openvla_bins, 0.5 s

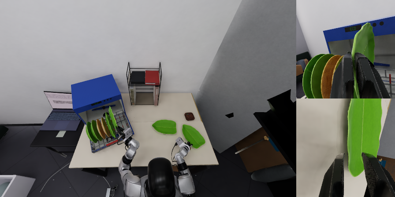R 339 384 983, 48 -3 88, 57 -75 -33, 23. L -218 205 822, -72 -65 25, 62 -44 64, 4. Camera 1051, 1 -65 -76

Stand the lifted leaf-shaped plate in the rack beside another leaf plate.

130 129 131 127 129 128 75 124 130 133 126 129 129 0
